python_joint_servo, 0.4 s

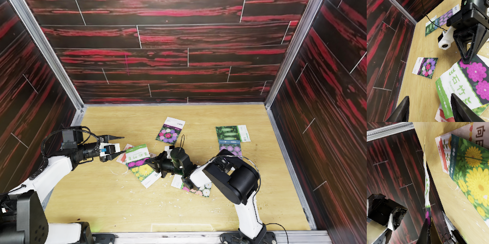R joints 45 115 46 54 -24 101, 301 96 108, 33 91 -24, -34 -12 -93, 2. L joints 5 79 46 -13 58 85, 333 193 193, 44 -81 -38, -76 -12 -64, 56. Camera -115 -64 883, 63 0 -77, -1 -100 -1
right.servo_j([0.780, 2.003, 0.810, 0.939, -0.419, 1.757])
right.gripper.move(0.002)
left.servo_j([0.090, 1.372, 0.809, -0.234, 1.020, 1.490])
left.gripper.move(0.056)

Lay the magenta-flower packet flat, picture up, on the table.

right.servo_j([0.564, 2.057, 0.852, 1.093, -0.898, 1.822])
right.gripper.move(0.000)
left.servo_j([0.087, 1.380, 0.744, -0.045, 1.083, 1.536])
left.gripper.move(0.064)
